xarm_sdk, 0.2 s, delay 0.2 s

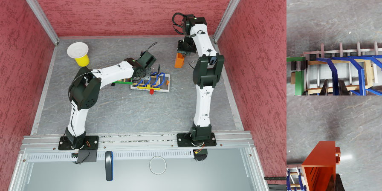R 459 -278 139, 9 -2 -100, -21 -98 0, 3. L 371 -35 89, 50 -13 -86, -17 -98 5, 15. Camera -195 -17 917, 46 -2 -89, -3 -100 0
right.set_servo_cartesian([458.7, -277.5, 138.7, -179.8, -5.1, -12.1])
right.set_gripper_position(24)
left.set_servo_cartesian([370.7, -35.3, 88.7, 176.7, -30.9, -8.0])
left.set_gripper_position(129)

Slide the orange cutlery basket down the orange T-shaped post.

right.set_servo_cartesian([456.6, -278.5, 141.4, -179.8, -4.5, -12.1])
right.set_gripper_position(0)
left.set_servo_cartesian([374.3, -21.0, 84.0, 171.7, -30.0, -8.5])
left.set_gripper_position(125)
